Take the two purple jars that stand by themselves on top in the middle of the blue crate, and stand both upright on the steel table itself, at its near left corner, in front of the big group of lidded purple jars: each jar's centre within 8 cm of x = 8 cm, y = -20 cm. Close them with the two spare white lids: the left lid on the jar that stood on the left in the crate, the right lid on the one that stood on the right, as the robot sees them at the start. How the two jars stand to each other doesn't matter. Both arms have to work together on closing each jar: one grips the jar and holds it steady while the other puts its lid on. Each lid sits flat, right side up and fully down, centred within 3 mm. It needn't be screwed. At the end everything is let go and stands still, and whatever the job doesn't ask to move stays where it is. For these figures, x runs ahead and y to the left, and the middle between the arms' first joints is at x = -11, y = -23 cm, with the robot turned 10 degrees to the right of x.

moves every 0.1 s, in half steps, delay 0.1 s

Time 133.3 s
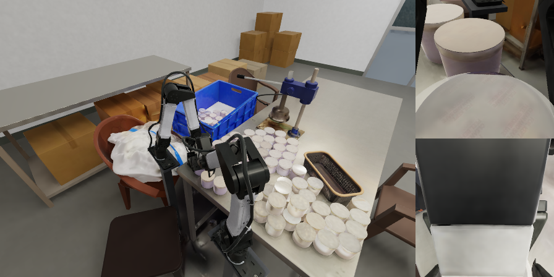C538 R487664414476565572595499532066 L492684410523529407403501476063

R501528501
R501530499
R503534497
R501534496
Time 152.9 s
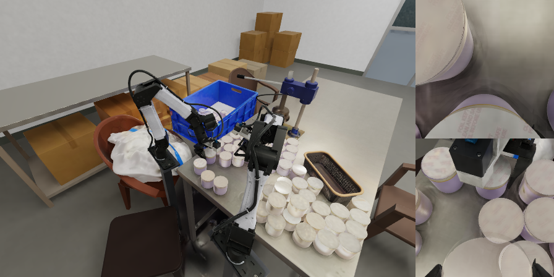C538 R532647417429565527536501593066 L502682436533587464428499431073

L499504501
L497504503
L497502503
L497504500492500491500
L497506497479500481500
L494508494465500470500
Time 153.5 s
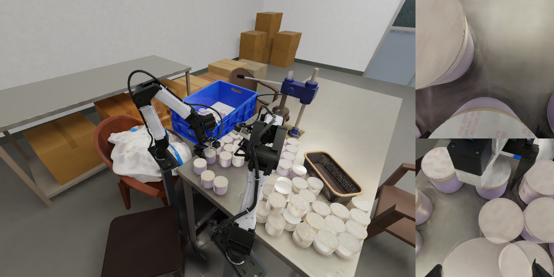C538 R532647417429565527536501593066 L503682435537585462428500431077

L490508493457504464500
L489504486454506461500
L488502484454508464500
R481498510 L486506483457508470500
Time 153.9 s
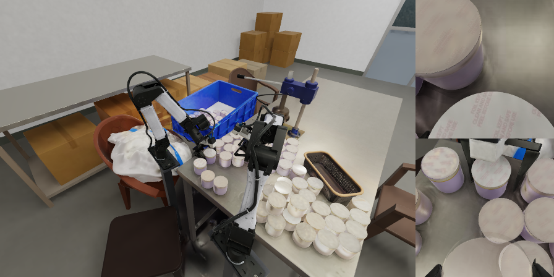C538 R532647417429565527536501593066 L505683435556565449430504429077

R461498521 L486506486458508474500
R436500532 L487504487462508478500
R410502537493500504500 L487502487466506480500
R406510530490502504500 L489504491472504485500
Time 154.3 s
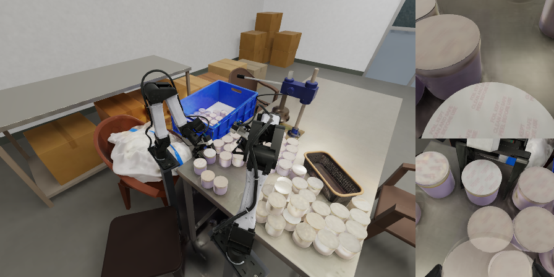C538 R531647420430565530536496593066 L507683433564546438429504430077

R419520523487504504500 L487508493475502494500
R438528510484506504500 L489506494477502497500
R449538499483506503500 L490506496480500500500
R465538490483504503500 L490506496484500504500
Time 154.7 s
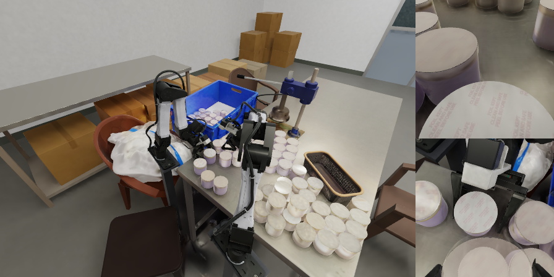C538 R518646428429563531535494593066 L508682432567531433428506431077

R476532484483504503500 L489508497487500507500
R485526484486502500500 L492508500491498506500
R486522486487502498500 L493510501494498506500
R486522486489500500500 L493510501496498507500
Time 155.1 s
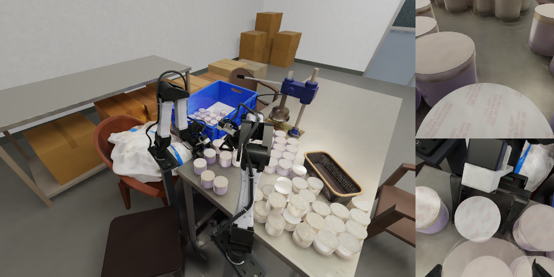C538 R516648429428563530537497593066 L507682431567528431427504431077

R486522486490500498500 L494510503496498507500
R486522486490500498500 L494510503497498506500
R486522486490500498500 L497508506
R486522486490500498500 L497508506
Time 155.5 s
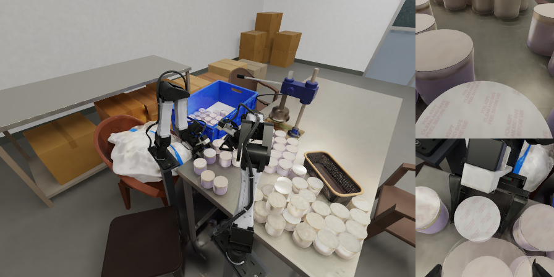C538 R516648429428563530537497593066 L507683431566529431427502431077

R488522484490500498500 L499506504
R486522483490500498500 L499506504
R486522483490500498500 L499506504
R486520486490500498500 L499506504
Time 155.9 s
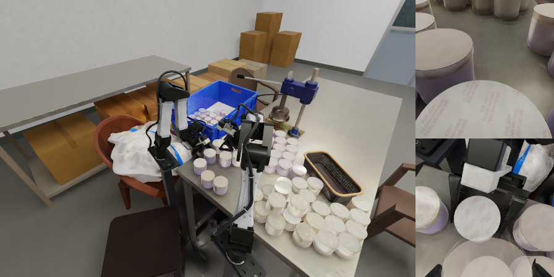C538 R516648429428563530537497593066 L506683431566529431427501431077

R486518486490500498500 L499506504
R486518486490500498500 L499506504
R486518486490500498500 L499506504
R486518486490500498500 L499506504
R486518486490500498500 L497506503
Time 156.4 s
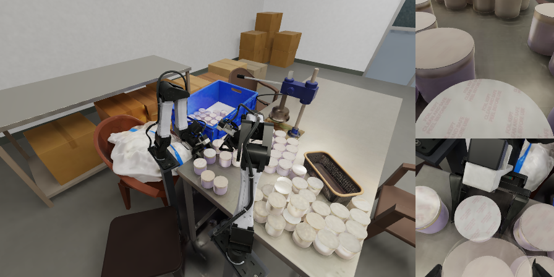C538 R515649428428563530537497593066 L506683431566529431428501431077

R489516486490500498500 L499504501
R494510491493500498500 L499504501
R497506494 L499504501
R499504496 L499504501
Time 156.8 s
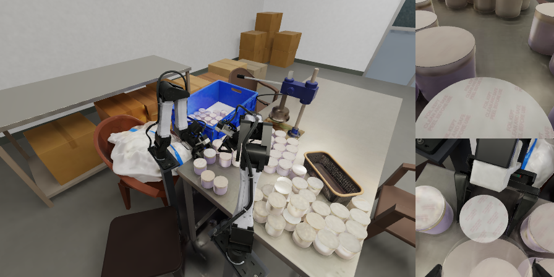C538 R514650427429564528537500593066 L506683431566529431428500431077

R499504496
R499504496
R499504496
R499504496
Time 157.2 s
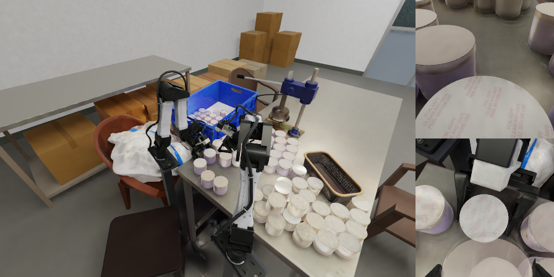C538 R514650427429564528537500593066 L506683431566529431428500430077

R497504497
R499502499
hold
hold
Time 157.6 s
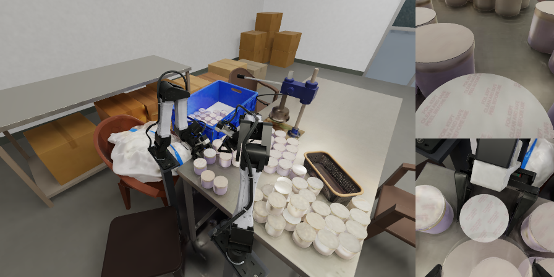C538 R514650427429565528537500593066 L506684431566529431428500431077

hold
hold
R493508501 L503500500500500500481
R486514505 L503500500500500500481
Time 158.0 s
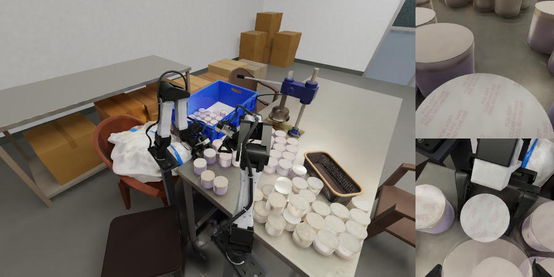C538 R514650427429565528537501593066 L506684431566529431428500431077

R486514503 L503498500500500500490
R486514503 L503498500500500500495
R490512504 L503498500500500500495
R490514504 L503498500500500500495
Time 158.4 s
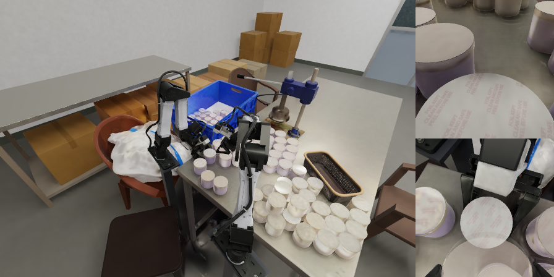C538 R512652427429565527536501593066 L506684431566529431428500431064

R490512504 L503498500500500500505
R489514503
R487514504
R490512504
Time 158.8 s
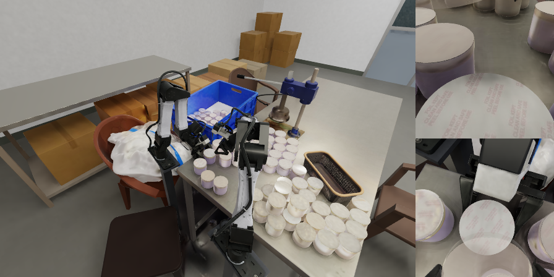C538 R510654428429565527536501593066 L506684431566529431428500431064

R494508503
R499504501
hold
hold
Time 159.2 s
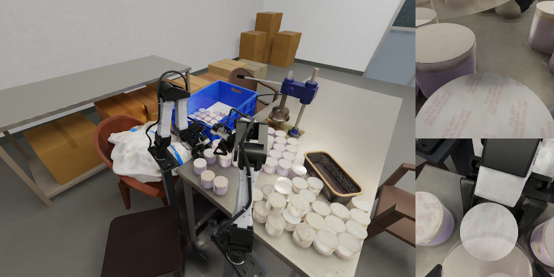C538 R509655428429565527537502593066 L506684432566529431428500431064

hold
hold
hold
hold
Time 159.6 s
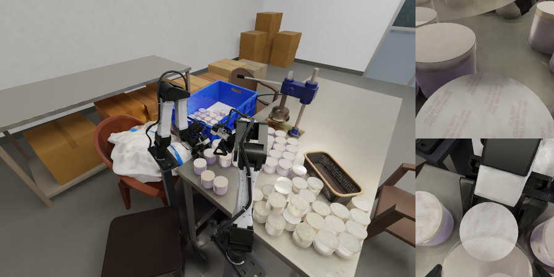C538 R509655428429565527537502593066 L506684432566529431428499431064

hold
hold
R490504507
R480510514
R474516514
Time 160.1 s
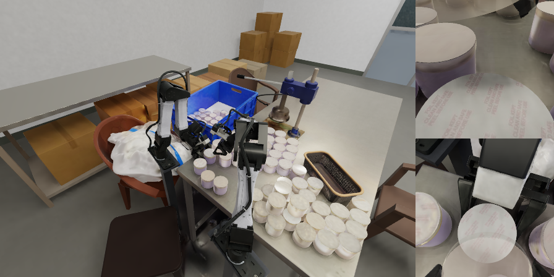C538 R508655429429565528537500593066 L506684432566529431428499430064

R477522511
R483526508
R484526507
R483530505499502501500
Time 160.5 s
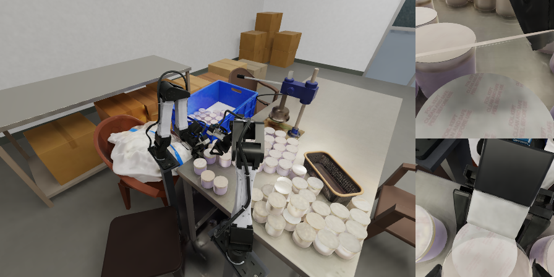C538 R504658431429564528536500593066 L506684432566529431428499430064

R483530505
R486530503
R489530503496502504500
R489526503498502507500
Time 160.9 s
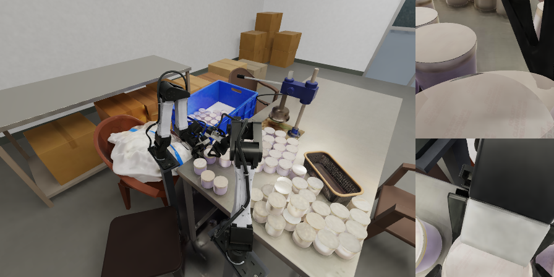C538 R502662432429564529537499593066 L506684432566529431428500430064

R484528501500500508500
R483530500498498507500
R483532497498496507500
R483536497
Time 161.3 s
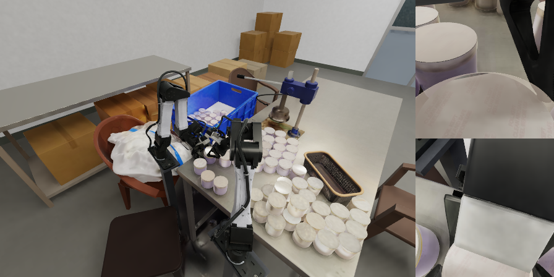C538 R501663433427562531538499592066 L506684432567530431428500430064

R486536497
R486538497
R487540496
R489536494
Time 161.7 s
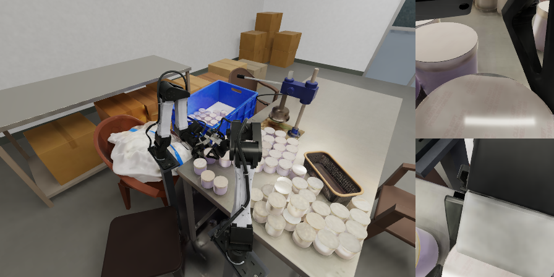C538 R500665433426560531538499593066 L506684432567530432429500430064

R489534494
R489534494
R489532494
R489532494
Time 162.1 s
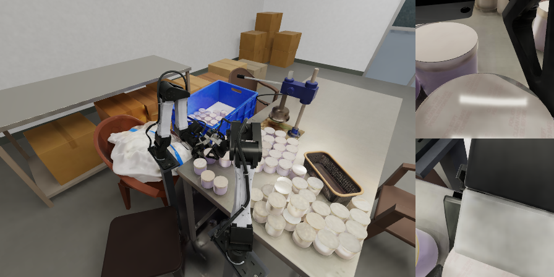C538 R500665433426559531538499592065 L506684432567530432429500430064

R489532494
R489532494
R489532494
R489532494
R496510499500498500514 L497500500500500500515
R500490503504500499511 L497502500501500501515
R501486501503500500506 L497502500501500501509
R506484503 L497504500
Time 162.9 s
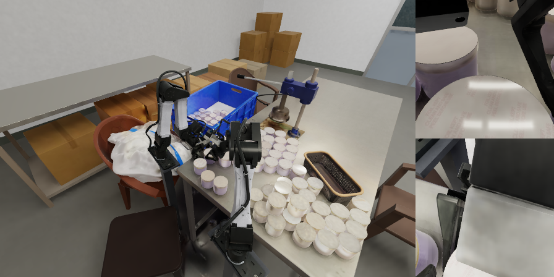C538 R499666433426559531538499593077 L506683432567529432428500430077

R506466506510502499500 L489504508503496503500
R506448506514502497500 L480502517504492504500
R510420504518502496500 L473498529508486503500
R515392504524500493500 L464496538511484503500
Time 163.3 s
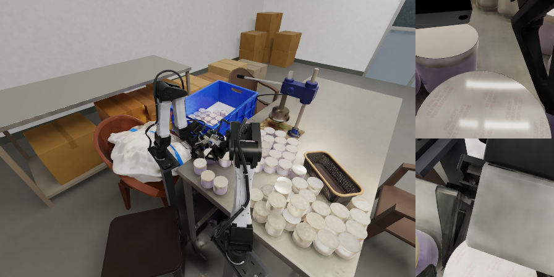C538 R499665433426559532538498592077 L504683433567531433430496428077

R538390494520500489500 L463496533514486506500
R560402487513502485500 L467492532521488505500
R571416493513502482500 L480482528527492505500
R578420500516502479500 L488474528530494508500
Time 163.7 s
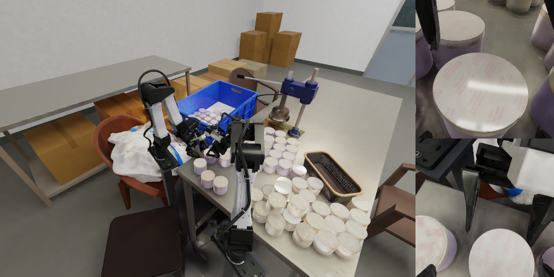C538 R502656428428562530538499593077 L498680437570536439437491423077

R566428502517500480500 L493470527529494513500
R555432505519500482500 L491468528528494517500
R539440509519498488500 L490470527528494520500
R528446512519500490500 L490474527527494519500
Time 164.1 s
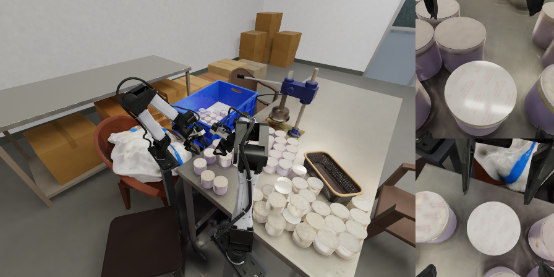C538 R509652426432567530538497592077 L495673440569547444440494420077

R521450513518500493500 L493480524524494519500
R520452512517500495500 L493486521520494517500
R520452512517500495500 L496496515514496514500
R520452512516500496500 L496506513508498511500
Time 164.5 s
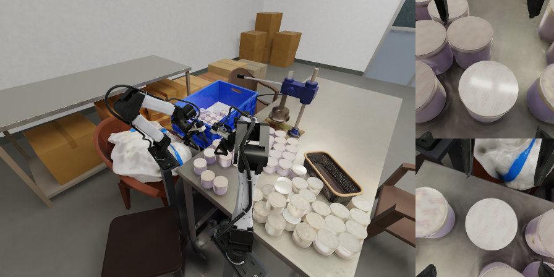C538 R510651426433568530537496593077 L494667443567557452442499419077

R520452512516502496500 L496512507504498510500
R518452513516502496500 L497512506503498509500
R520452512516502496500 L497510503501498507500
R518452513516502496500 L497510503501498507500
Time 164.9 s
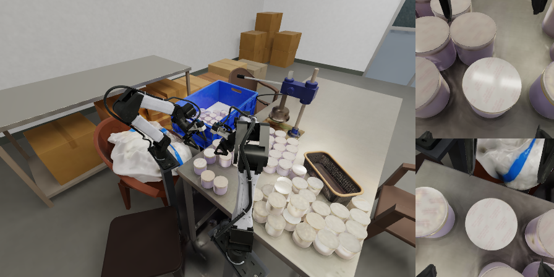C538 R510651426433568530537496593077 L493667444566559453443499418077

R518452513516502496500 L497508503
R520452512516502496500 L497508503
R518452513516502496500 L497508503
R518452513516502496500 L497508503
R518452513516502496500 L497508503
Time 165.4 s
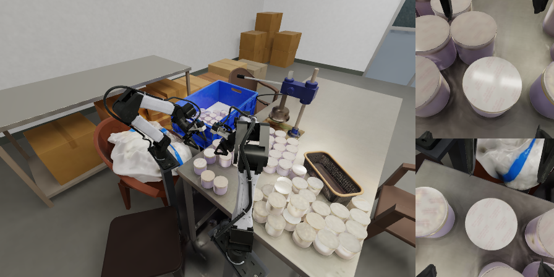C538 R510651426433568530537496593077 L493667444566560454443499418077

R518452513516502496500 L497508503
R518452513516502496500 L499506501
R517456512514500497500 L499506501
R510470507509500497500 L499506501
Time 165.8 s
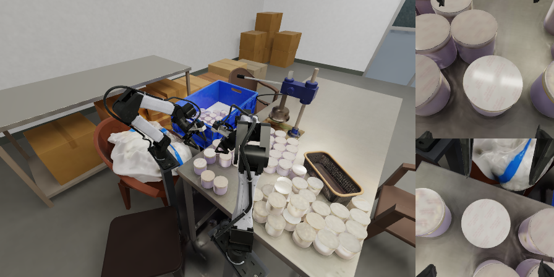C538 R511648427434567533538491592077 L493668444566560454443500418077

R503490500 L499506501
L499506501
R500502497 L499506501
R500502497 L499506501
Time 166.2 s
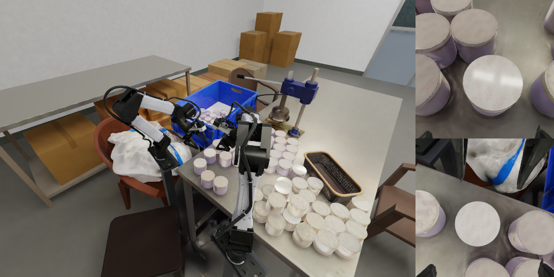C538 R512645428435567536538488592077 L493668445565560454443499418077

R500502497
hold
hold
hold
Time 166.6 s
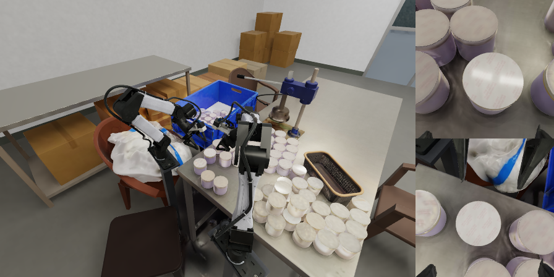C538 R512645428435567535538489592077 L493668445565561454443499418077

hold
hold
hold
hold
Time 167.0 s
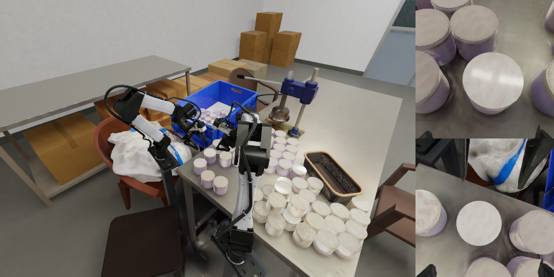C538 R512645427435567535538489592077 L493668445565561454443498418077

hold
hold
hold
hold
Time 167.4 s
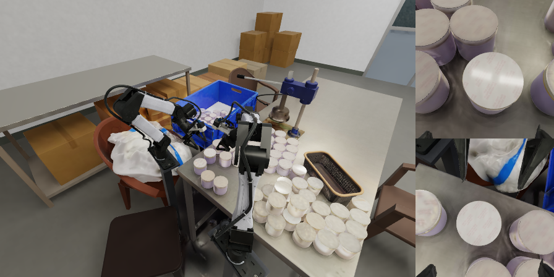C538 R512645427435567535538489592077 L493668445564561454443498418077

hold
hold
hold
hold
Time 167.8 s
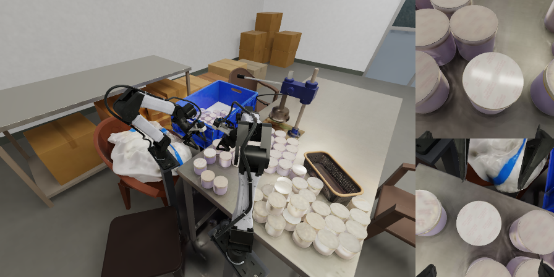C538 R512645427435567535538489592077 L493668445564561454443498418077

done
